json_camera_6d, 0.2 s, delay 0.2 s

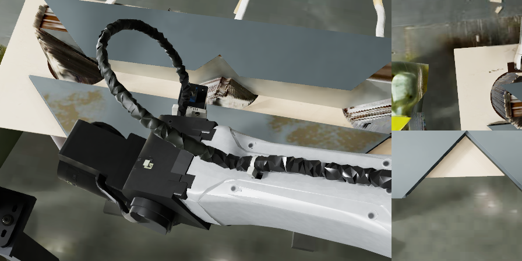R -17 65 651, 5 4 100, 98 18 -6, 92. L -299 -276 552, 13 -5 99, 96 24 -11, 93. Camera 705, 0 -40 -91
{"right": {"position": [-0.017, 0.065, 0.651], "rotation": [0.178, -0.983, 0.035, 0.983, 0.176, -0.056], "gripper": 0.092}, "left": {"position": [-0.299, -0.276, 0.552], "rotation": [0.234, -0.969, -0.081, 0.964, 0.242, -0.114], "gripper": 0.093}}

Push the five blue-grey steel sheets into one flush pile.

{"right": {"position": [0.000, 0.046, 0.616], "rotation": [0.156, -0.988, 0.017, 0.983, 0.153, -0.103], "gripper": 0.093}, "left": {"position": [-0.299, -0.276, 0.552], "rotation": [0.234, -0.969, -0.082, 0.964, 0.242, -0.114], "gripper": 0.093}}
